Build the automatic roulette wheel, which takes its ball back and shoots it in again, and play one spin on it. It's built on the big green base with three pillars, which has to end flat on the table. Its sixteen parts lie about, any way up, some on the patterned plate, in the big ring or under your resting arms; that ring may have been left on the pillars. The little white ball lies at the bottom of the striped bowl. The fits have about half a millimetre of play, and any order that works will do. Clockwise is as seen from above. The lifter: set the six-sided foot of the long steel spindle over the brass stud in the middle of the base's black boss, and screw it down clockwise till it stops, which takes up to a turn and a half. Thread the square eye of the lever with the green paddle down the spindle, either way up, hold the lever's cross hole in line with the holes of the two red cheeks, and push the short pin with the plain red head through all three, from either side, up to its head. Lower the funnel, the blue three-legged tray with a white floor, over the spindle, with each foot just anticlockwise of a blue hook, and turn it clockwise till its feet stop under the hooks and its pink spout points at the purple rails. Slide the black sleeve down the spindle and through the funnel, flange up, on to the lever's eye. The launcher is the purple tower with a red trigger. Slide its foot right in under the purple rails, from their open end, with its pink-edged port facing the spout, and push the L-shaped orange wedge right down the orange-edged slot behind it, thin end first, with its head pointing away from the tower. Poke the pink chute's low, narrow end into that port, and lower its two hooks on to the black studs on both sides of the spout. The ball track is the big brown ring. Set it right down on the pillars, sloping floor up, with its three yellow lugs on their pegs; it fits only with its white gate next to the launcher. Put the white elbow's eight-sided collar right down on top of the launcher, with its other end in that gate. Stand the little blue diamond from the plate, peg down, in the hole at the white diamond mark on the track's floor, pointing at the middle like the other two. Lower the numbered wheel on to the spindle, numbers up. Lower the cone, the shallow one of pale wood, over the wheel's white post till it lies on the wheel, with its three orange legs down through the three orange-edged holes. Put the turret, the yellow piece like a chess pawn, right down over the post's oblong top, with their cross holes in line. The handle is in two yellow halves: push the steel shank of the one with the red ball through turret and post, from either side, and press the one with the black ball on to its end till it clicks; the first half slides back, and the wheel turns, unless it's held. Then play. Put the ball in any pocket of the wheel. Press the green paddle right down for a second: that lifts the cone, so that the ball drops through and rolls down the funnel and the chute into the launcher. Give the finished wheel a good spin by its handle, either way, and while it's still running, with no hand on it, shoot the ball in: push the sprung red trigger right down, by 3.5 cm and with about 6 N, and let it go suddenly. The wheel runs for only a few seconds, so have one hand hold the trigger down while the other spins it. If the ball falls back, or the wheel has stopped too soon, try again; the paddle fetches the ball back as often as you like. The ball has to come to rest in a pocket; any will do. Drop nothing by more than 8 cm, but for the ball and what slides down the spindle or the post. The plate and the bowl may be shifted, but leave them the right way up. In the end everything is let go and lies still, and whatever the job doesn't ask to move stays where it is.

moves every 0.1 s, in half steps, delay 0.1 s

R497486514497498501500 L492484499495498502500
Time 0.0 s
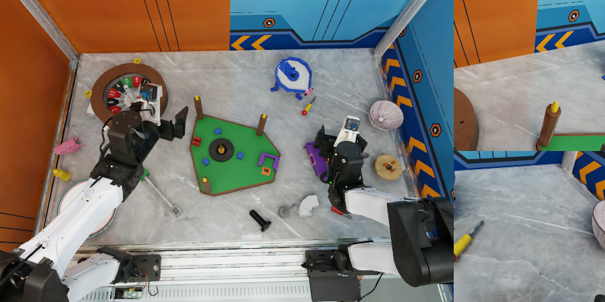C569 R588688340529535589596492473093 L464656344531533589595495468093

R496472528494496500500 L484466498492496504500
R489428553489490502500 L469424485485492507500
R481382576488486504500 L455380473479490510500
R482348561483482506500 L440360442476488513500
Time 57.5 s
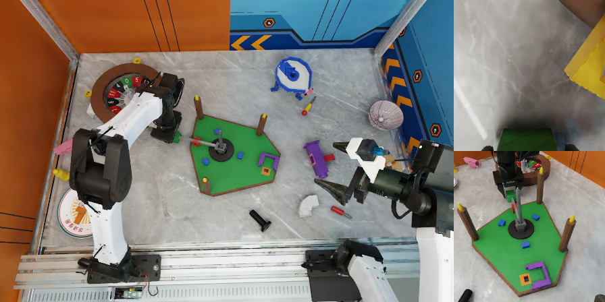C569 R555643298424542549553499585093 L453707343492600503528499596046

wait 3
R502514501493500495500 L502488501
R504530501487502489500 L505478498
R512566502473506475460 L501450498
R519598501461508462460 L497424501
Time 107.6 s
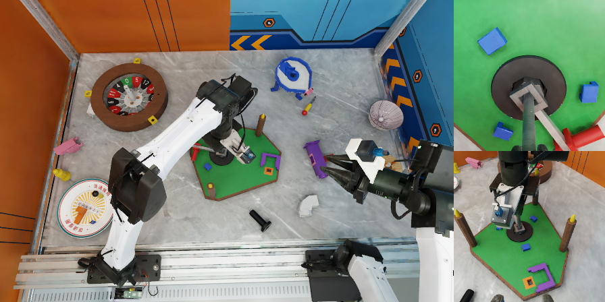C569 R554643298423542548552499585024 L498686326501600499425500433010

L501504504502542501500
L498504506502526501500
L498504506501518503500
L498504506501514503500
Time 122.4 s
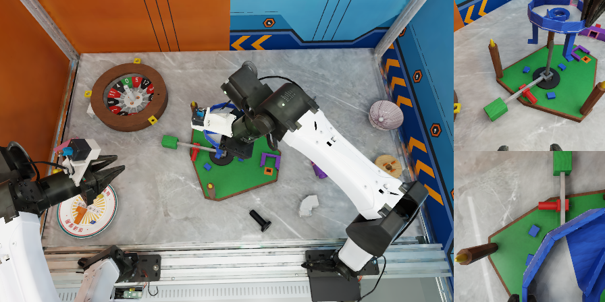C569 R497656312453588503518506598004 L442643299570545556564498423027

R492514493504488508497
R495514492502490507497
R499516491502492505497
R500516489501492504497
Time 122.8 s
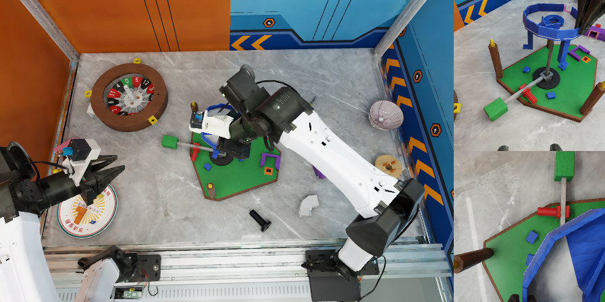C569 R495659313452588503514505599004 L442643299570545556564498423027

R500512487501494504497
R500510487502494505497
R502512488501494504497
R503504486501494504497
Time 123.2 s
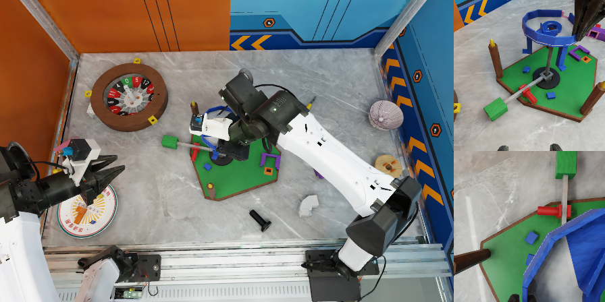C569 R495663313452588502514505599004 L442643299570545556564498423027

R502494488502494507497
R503492486502494507497
R505494485501494504497
R505492485501496504497
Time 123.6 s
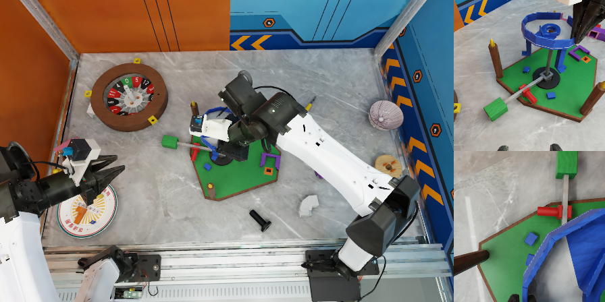C569 R495664314452588502513505599004 L442643299570545556564498423026

R505490485501496504497
R505490487501496504497
R503488492
R499492496
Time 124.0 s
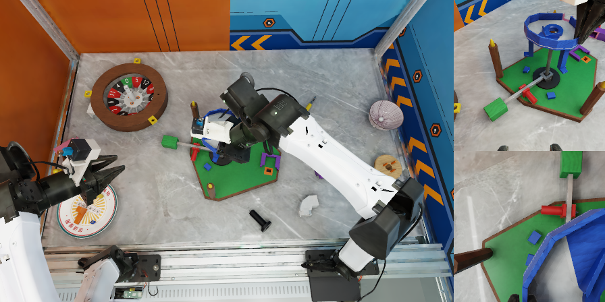C569 R495663312451587502512505599004 L442643299570545556564498423026

hold
R500504500
R502504501
R502504501
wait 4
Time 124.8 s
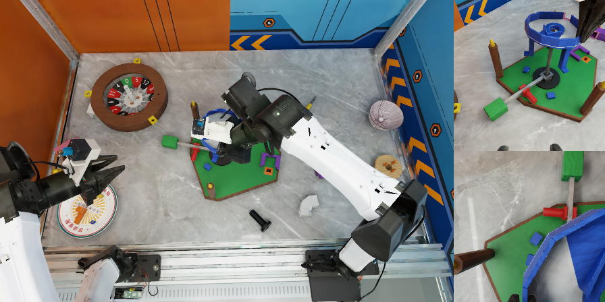C569 R495662312450587501511505599004 L442643299570545556564498423026

R500506500500500500507
R498510499501498498500
R496512499
R496510501
R496510499
R496506499
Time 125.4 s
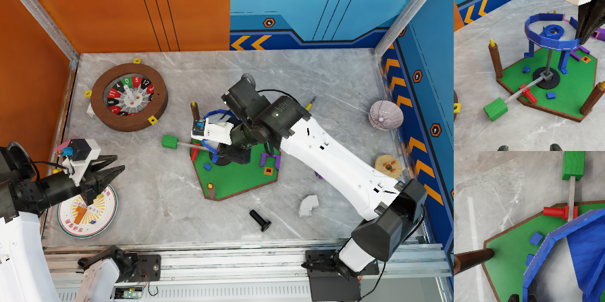C569 R495664312450587501510505599004 L442643299570545556564498423026

R496506499
R496506499
R496510499
R496512499
